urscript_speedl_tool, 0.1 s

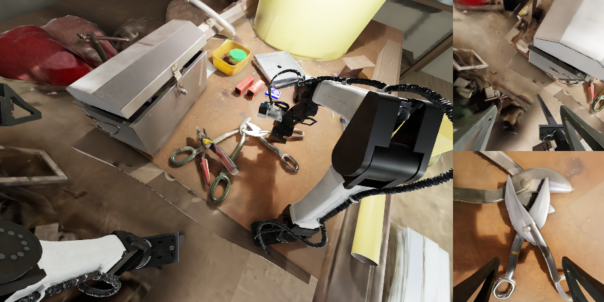R 241 506 357, -25 96 9, 40 1 92, 94. L -402 270 195, -4 89 46, 99 -1 11, 94. Camera 574, 9 89 46, 100 -10 0

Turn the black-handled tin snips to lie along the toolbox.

speedl(in_tool([0.000, 0.000, 0.000, 0.00, 0.00, 0.00]), a=5) # right
rq_move(0) # right
speedl(in_tool([0.000, 0.000, 0.000, 0.00, 0.00, 0.00]), a=5) # left
rq_move(0) # left
